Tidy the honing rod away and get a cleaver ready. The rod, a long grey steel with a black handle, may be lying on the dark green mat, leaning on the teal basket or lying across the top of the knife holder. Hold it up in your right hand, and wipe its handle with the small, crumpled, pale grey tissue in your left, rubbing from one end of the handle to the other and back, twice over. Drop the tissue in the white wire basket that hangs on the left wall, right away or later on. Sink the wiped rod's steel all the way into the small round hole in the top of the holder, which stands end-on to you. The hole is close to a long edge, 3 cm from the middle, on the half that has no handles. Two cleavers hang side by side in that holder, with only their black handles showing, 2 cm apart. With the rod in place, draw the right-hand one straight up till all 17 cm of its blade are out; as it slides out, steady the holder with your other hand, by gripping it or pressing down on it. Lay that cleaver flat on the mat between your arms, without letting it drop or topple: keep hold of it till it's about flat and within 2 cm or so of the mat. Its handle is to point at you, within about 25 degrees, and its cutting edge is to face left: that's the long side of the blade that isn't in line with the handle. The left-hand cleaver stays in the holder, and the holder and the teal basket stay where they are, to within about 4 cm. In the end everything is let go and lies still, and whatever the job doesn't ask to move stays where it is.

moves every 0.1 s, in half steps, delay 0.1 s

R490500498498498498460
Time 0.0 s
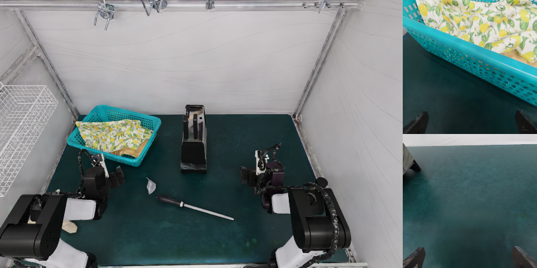C550 R552708377484549585599508514094 L403706372478546586597500525094

R481498495494494499460
R457494484487488496460
R436484479483482493476
R425468471482478489486
R427466463482476487500
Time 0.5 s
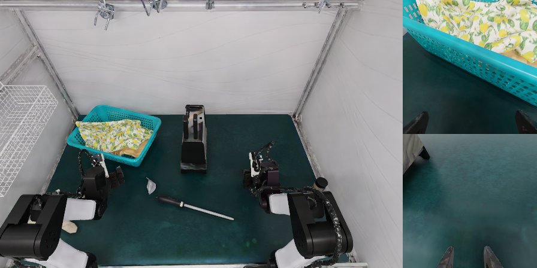C550 R543708374477557579597508523031 L403706372478546586597500525094

R443478456479480485500
R449488443475480484500
R451486435473480482500
R455482434477480481500
R461476431477478479500
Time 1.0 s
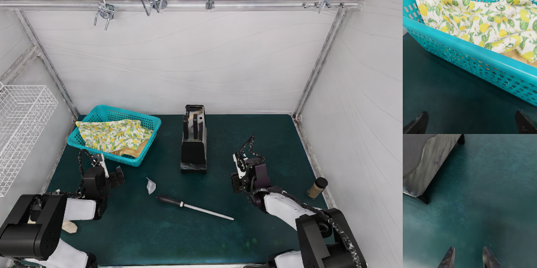C550 R530703363471569567593504537031 L403706372478546586597500525094

R464480425474476478500
R476484435479480479500
R476486439478476477500
R477490443476474473500
R471492454473468472500
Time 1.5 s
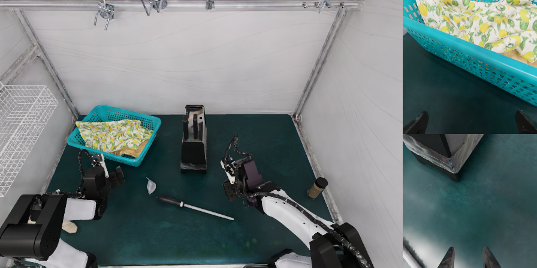C550 R523700352470580552586499551031 L403706372478546586597500525094

R466498465473464470500
R471512468471464468500
R470516464469462466500
R466512465471460468500
R461506468471460470500
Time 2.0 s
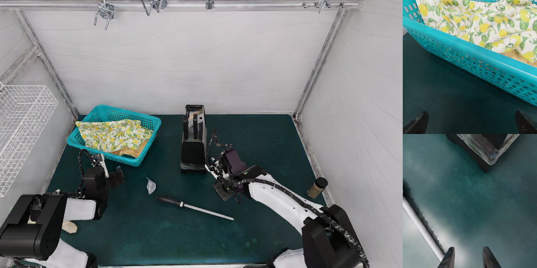C550 R514700348475591532571495570031 L403706372478546586597500525094

R450508467473460470500
R444508468473460468500
R436512465472460466500
R436514465474460465500
R463512467480472473500
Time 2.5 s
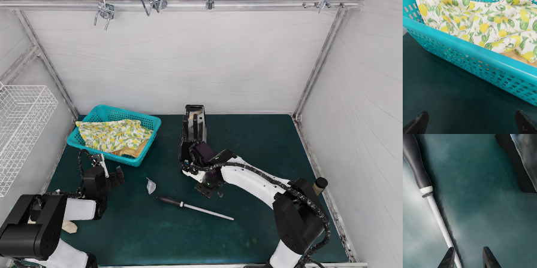C550 R498701346484598514550496586031 L403706372478546586597500525094

R474516464482474472500
R480516463482478472500
R475518469484478474500
R485516470487482480500
R495516470487486482500
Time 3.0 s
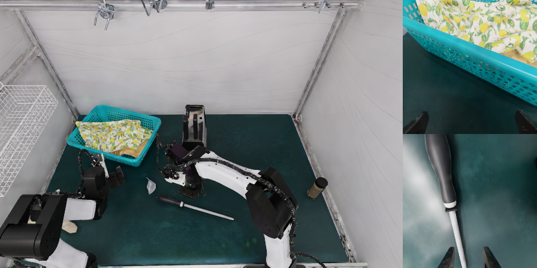C550 R489704342493600506537497593031 L403706372478546586597500525094

R500514474489488481500
R497514478489488483500
R496516476490488485500
R501514478490490485500
R505508481492492487500
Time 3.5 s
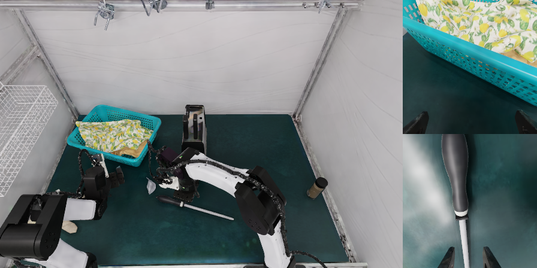C550 R486707341498600502531498595031 L403706372478546586597500525094

R505510481492492489500
R507514481492492489500
R507518483492492487500
R507514483494494489500
R510510484494496489500
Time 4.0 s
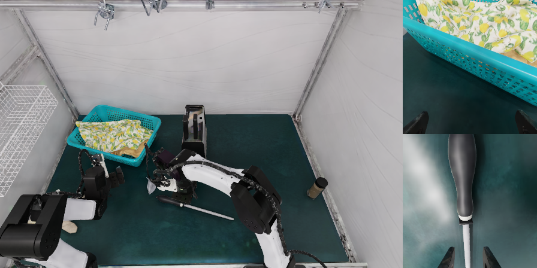C550 R485709340500600501529499596031 L403706372478546586597500525094

R510502486495496491500
R510502488495496493500
R510502488495496493500
R510502488495496493500
R510502488495498493500
R509502491495498495500
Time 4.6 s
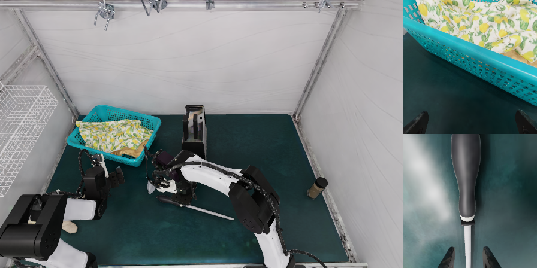C550 R486709339502600500528499596031 L403706372478546586597500525094

R505502493
R504500497
hold
hold
hold
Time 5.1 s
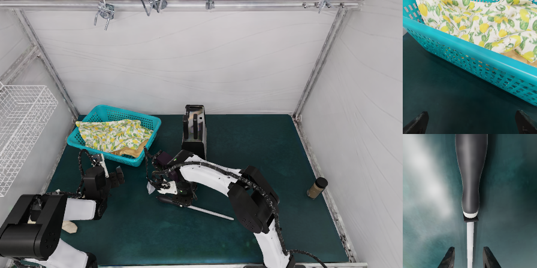C550 R486709338504600499527500596031 L403706372478546586597500525094

hold
R500508502
R502516502
R502528502
R505542503
R508550501
R507548503
R505540503
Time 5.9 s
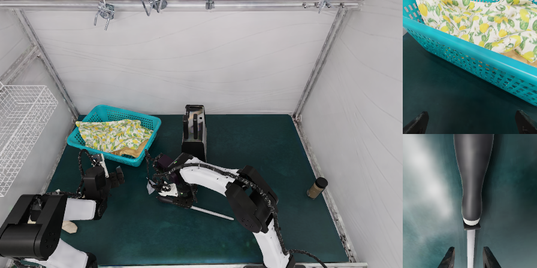C550 R487714337505600498527501596031 L403706372478546586597500525094

R501530506
R501528504
R503528504
R504530501
R504524501
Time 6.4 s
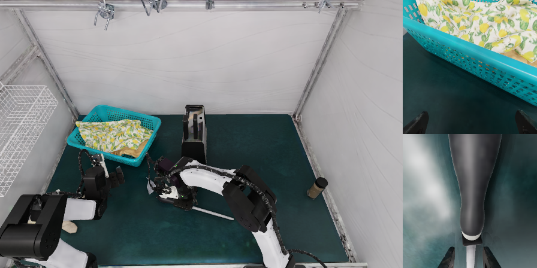C550 R487718338504600499526500596031 L403706372478546586597500525094

R504522501
R504520501
R506518501
R506516499
R506514499
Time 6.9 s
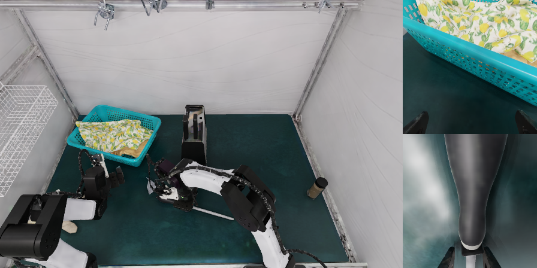C550 R487720338503600499526500597031 L403706372478546586597500525094

R506512499
R508512499
R508512499
R506510499
R503504504502500500495
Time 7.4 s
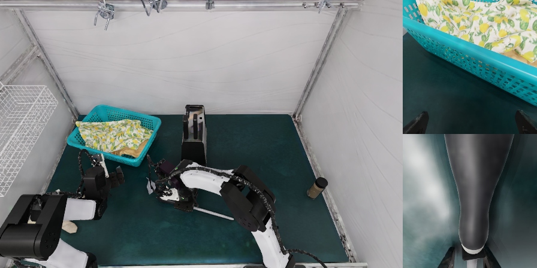C550 R487721337504600499526500597030 L403706372478546586597500525094

R502504502500500500495
R502504502
R502504500
R502504500
R502504500
R504504499
R504504497
R504504497
R504504497
R504504497
R504504497500500498474
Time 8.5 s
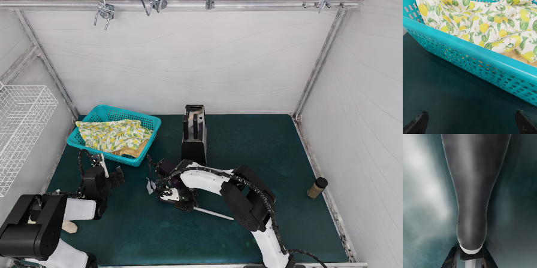C550 R487721338504600499526500597026 L403706372478546586597500525094

R504504497500500498474
R502504498500500498491
R502504498500500498491
R502504498500500498491
R502504498
R502504498
R502504498
R502504498
R502504498
R502504498
R502504498
R502504498
R502504498
R502504498
R502504498
R502504498
R502504498
R502492498 L509498493499500496460
R502478498 L518496483499500492460
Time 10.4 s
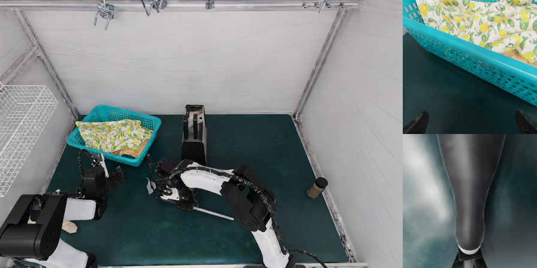C550 R487721338503600500527499596010 L403706372478546586597500525075

R504456489498500502491 L535496462495498483462
R507434479497502505491 L550492444494498475482
R507434479497502505491 L537498452493496479491
R508408470496506515491 L535508450488492476500
R503388467498510525491 L538520448484490472500
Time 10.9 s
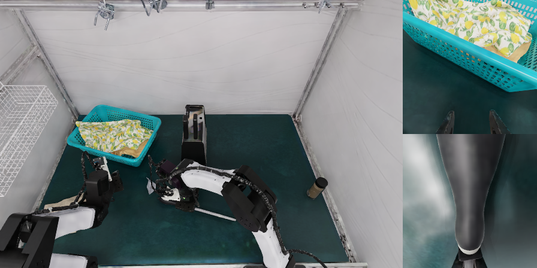C550 R490719335505600497527502596010 L411703366485548586596487524038

R499384470498512529491 L540522445482490472500
R498374472497514535491 L542518455481488471500
R500378472494516537491 L539520464479486471500
R505382467491516536491 L542516471479486471500
R503378465492516538491 L546500485483484470500
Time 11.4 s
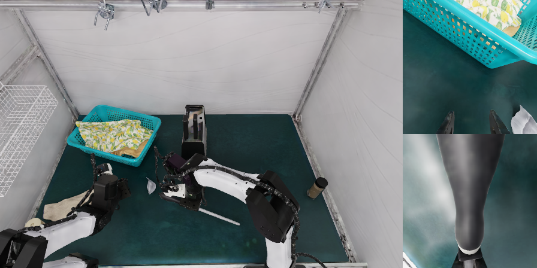C550 R492704331492599494532508594010 L421706358493558581593473527038

R500374464492516542491 L548488495485482470500
R500372462490514542491 L550488494486480472500
R495398470493510533491 L530494495489484481500
R495398466493510535491 L532500487483482480500
R493398465493508535491 L536500484479480479500
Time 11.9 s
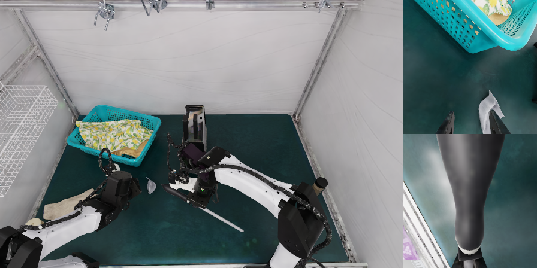C550 R494689326475596490538519591010 L433705356500566575584459536038

R493398469495508535491 L539494488481482479500
R494404473497508533491 L537492488478478477500
R492416475497506531491 L528498484474476478500
R489428481498504527491 L524500486477480481500
R488436486501502522491 L518498487473478480500
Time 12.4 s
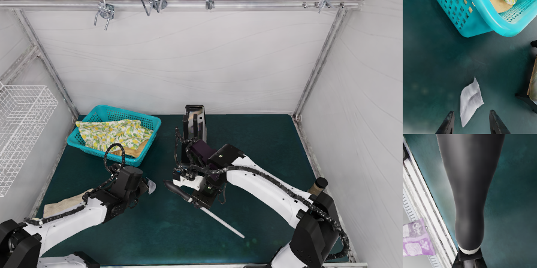C550 R495680322464593487540527588010 L442702355504573568572451549038

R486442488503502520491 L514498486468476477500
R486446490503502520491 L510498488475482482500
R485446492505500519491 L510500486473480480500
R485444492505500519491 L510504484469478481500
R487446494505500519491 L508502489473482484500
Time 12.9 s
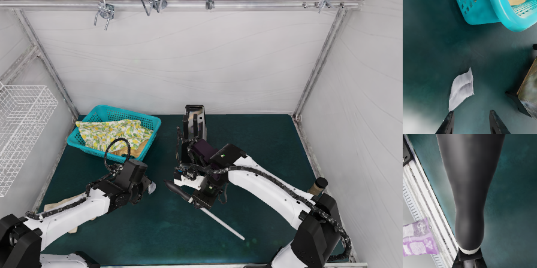C550 R495680321463592486540529587010 L445701354507581558558449563038

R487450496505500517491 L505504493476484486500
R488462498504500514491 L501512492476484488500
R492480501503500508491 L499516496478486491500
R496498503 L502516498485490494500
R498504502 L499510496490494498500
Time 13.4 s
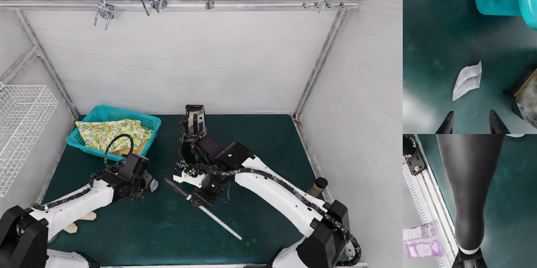C550 R494673320456589488538530588010 L447702354510586550548452573038

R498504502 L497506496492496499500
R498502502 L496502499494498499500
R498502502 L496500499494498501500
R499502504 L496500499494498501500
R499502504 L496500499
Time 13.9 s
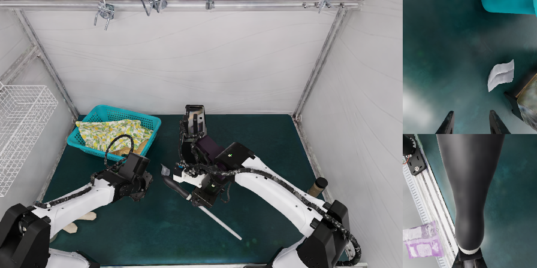C550 R494673320456589488538530588010 L447702354510587549546452575038

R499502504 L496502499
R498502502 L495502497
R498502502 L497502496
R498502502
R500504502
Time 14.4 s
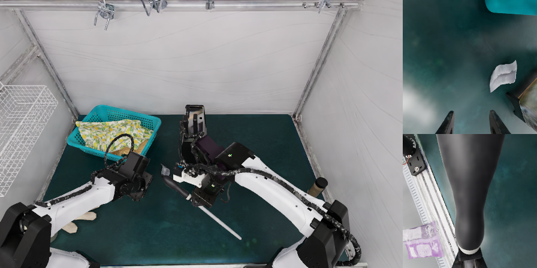C550 R494673321456589489538530588010 L447703354509588547546454576038

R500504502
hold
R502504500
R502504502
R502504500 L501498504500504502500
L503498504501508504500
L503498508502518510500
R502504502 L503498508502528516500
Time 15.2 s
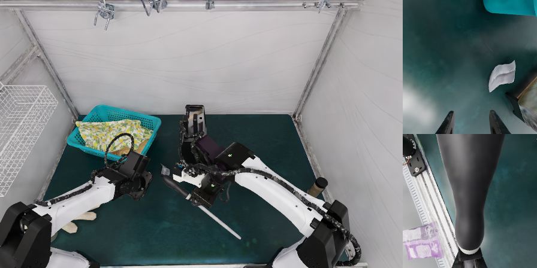C550 R493673321455589489537530588010 L447702355510588547548454575038

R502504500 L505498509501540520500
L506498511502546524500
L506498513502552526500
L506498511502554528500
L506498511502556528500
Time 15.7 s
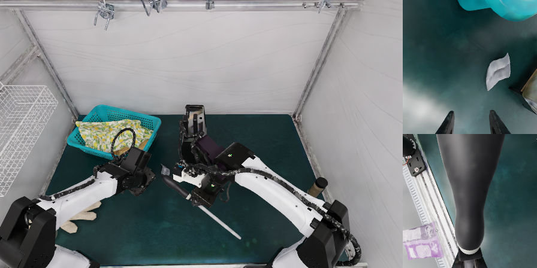C550 R494673321456589489538529588010 L448701358511588546570461560038

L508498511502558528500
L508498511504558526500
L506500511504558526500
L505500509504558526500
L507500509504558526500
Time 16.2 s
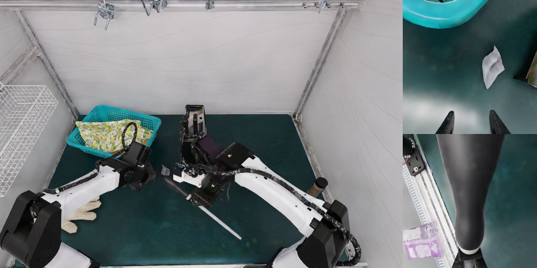C550 R494673321456589489538529588010 L449701361513589544590471533038

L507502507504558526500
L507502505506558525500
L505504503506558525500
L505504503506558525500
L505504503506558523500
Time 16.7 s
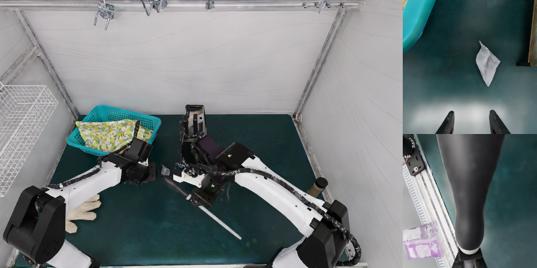C550 R494673321456589489538529588010 L450701363514590541599484501038

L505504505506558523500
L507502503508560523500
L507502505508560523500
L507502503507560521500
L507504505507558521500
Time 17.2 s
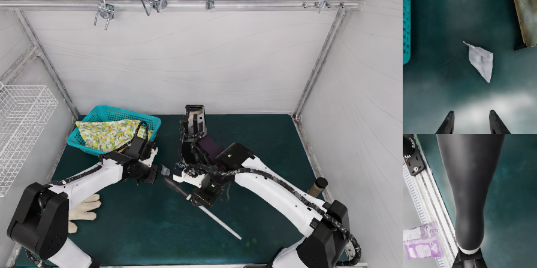C550 R494673321456589489538529588010 L451701364516591539595497468038

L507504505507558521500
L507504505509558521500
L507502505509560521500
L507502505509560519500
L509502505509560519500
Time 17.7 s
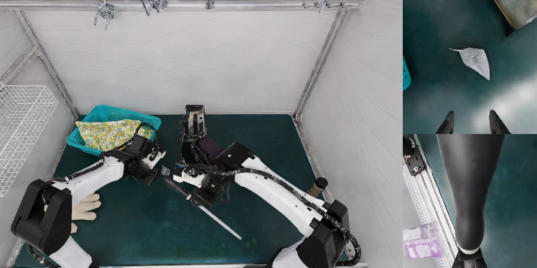C550 R494673321456589489538529588010 L452702365518591537578509438038

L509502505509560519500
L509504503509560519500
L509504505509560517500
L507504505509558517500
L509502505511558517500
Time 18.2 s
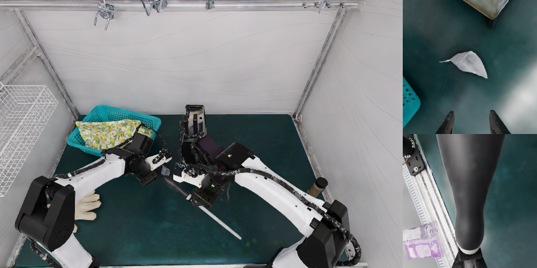C550 R494673321456589489538529588010 L453703366520592534552520417038

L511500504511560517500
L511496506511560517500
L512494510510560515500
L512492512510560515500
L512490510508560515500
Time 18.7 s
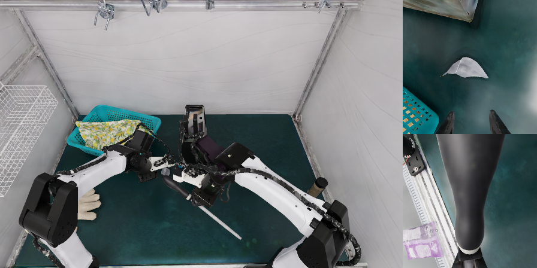C550 R494673321456589489538529588010 L454702368522592533523528407038

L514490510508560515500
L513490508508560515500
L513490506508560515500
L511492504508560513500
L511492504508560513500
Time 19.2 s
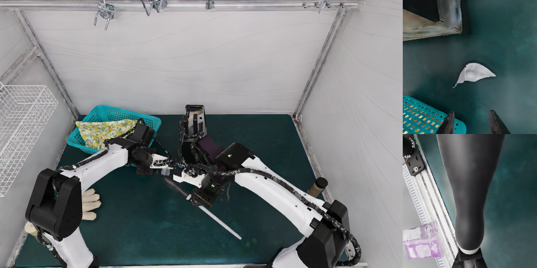C550 R494673321456589489538529588010 L456699372525592531488535407038

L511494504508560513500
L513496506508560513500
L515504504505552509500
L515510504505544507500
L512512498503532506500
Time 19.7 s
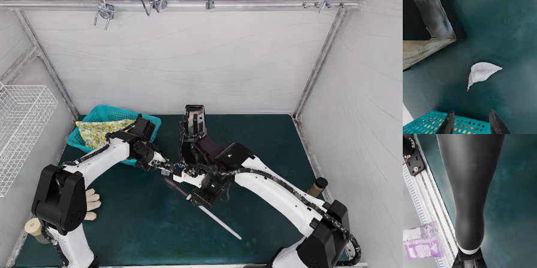C550 R494673321456589489538529588010 L458698375527592528454538420038

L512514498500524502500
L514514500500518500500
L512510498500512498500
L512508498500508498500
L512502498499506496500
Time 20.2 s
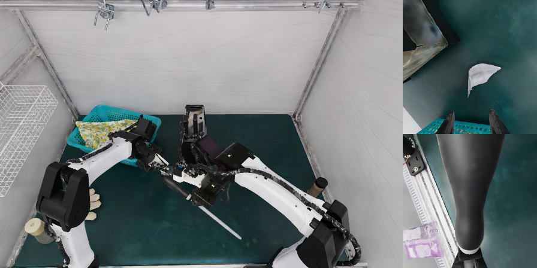C550 R494673321456589489538529588010 L458700376527593526446537424038

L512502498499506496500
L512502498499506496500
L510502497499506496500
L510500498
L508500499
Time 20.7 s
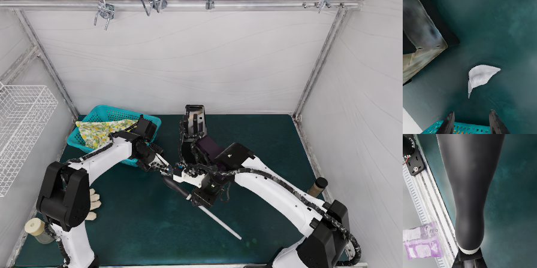C550 R494673321456589489538529588010 L459700375528592526445538425038

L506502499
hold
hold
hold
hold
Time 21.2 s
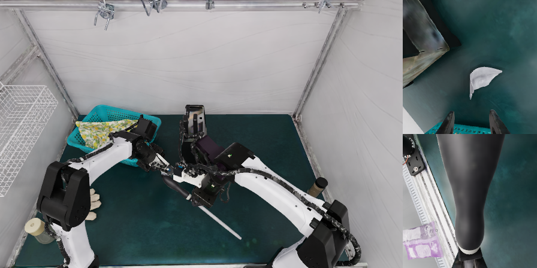C550 R494673321456589489538529588010 L460700376529592526445538426038

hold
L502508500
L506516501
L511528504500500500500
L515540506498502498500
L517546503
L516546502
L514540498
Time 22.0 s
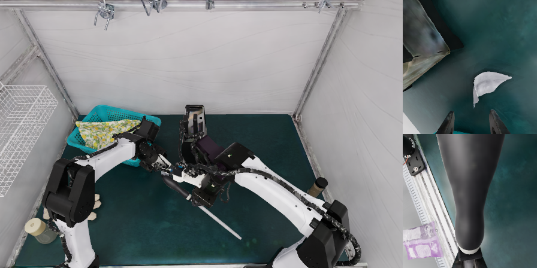C550 R494673321456589489538529588010 L462705378530592526445539426038

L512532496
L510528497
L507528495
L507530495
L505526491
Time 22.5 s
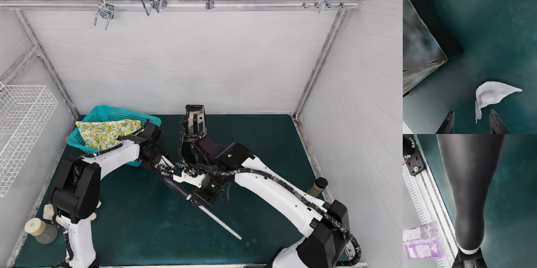C550 R494673321456589489538529588010 L464709379531591526444540427038

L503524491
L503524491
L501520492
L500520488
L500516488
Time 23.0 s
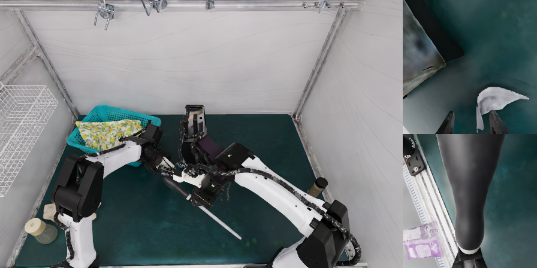C550 R494673321456589489538529588010 L464711380531591526444540428038

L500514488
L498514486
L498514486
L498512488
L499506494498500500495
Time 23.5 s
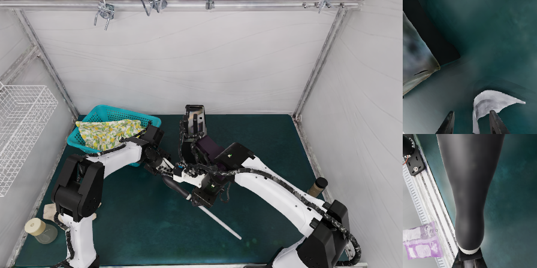C550 R494673321456589489538529588010 L464712379531592525444539427038

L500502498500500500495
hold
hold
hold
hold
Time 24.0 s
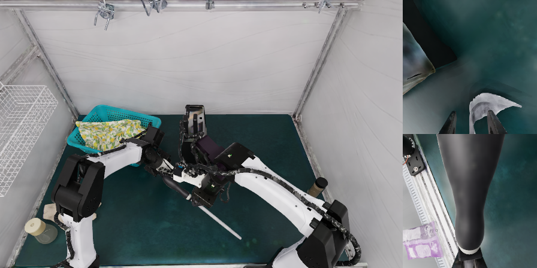C550 R494673321456589489538529588010 L464713378531592525444539426033

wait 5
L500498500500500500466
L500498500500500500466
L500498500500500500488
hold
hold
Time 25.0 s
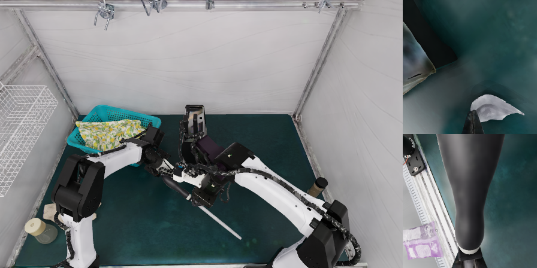C550 R494673321456589489538529588010 L464713378531592525444539426000

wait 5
L500486500
L498474500
L496444501501496496500
L492416501505490493500
L495416505507490493500
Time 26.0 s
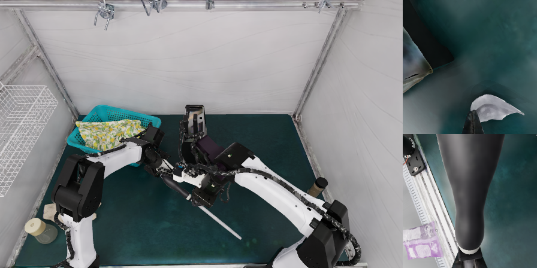C550 R494673321456589489538529588010 L464712377530593523444536425000

L492400501510486488500
L488396498510482486500
L480390491508478485500
L474386486507474481500
L471388480507472479500
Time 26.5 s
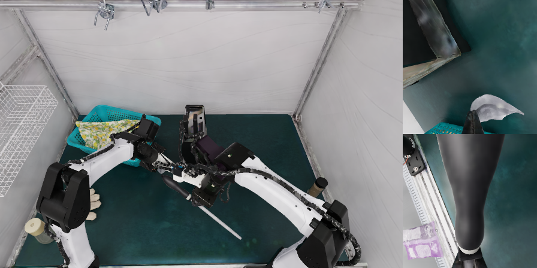C550 R494673321456589489538529588010 L462695375533590530455543422000

L470392478507470477500
L479424483505478483500
L478434475503478481500
L473438468501476482500
L466428463501474480500
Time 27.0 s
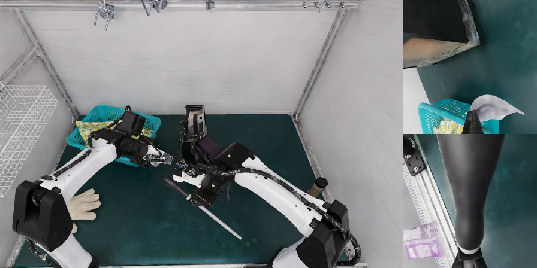C550 R494673321456589489538529588010 L457680372537585539471550418000

L465412459506472475500
L467412457506470473500
L468422452504472473500
R492498503498502500491 L468428452502472473500
R486496504496502503491 L468432448502472473500
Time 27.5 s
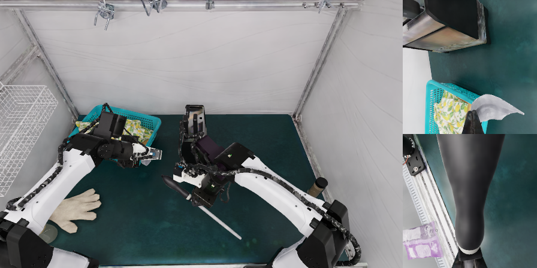C550 R494673321456589489538530588010 L450663363541577549493556418000

R481494507495502505491 L470438448502472473500
R463484512492504511491 L471438444504472473500
R446474514489506518491 L469440442504472471500
R438470516487506522491 L471446444504474471500
R422468516482506527491 L471452444504474471500
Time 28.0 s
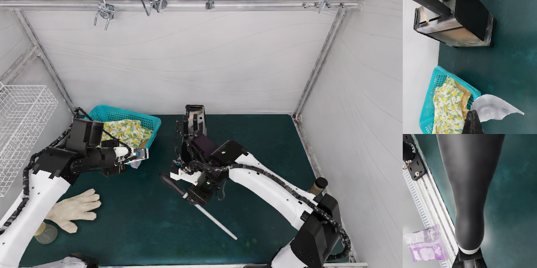C550 R489674323454588485541535584010 L444651352543569559516558420000

R409464516476506530491 L475458443503476469500
R411462516476506530491 L478466451502478473500
R407462512473504533491 L482474460502480475500
R405458511471504533491 L487482470503482477500
R412458507473502533491 L489492479503486481500
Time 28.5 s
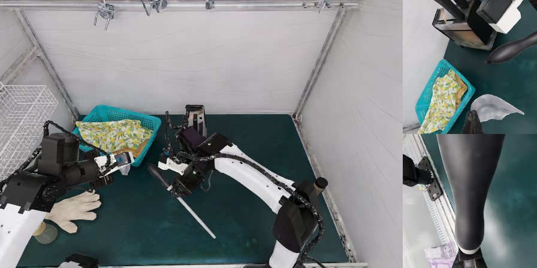C550 R476672327444580477541550576010 L440645341545561565533556424000

R408460508471502533491 L493496491504490485500
R406458506467500533491 L496498501504492489500
R418458505472498531491 L499496508505494493500
R422460504472496531491 L500488510507496495500
R433460498472496529491 L500482514509496495500
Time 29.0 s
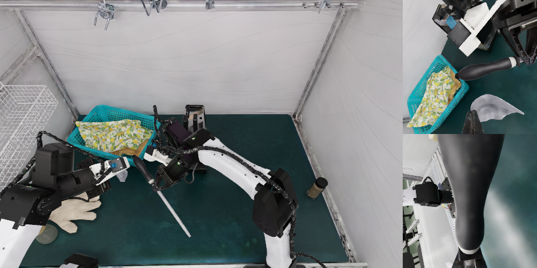C550 R460671331433566466536569562010 L438647337545560566540552425000

R433458500474496528491 L500482514512498496500
R445462496480494525491 L500482514512498496500
R453464495481494523491 L500482514512498496500
R459462494483492521491 L500482512510498497500
R461464496485492521491 L500486510506498499500
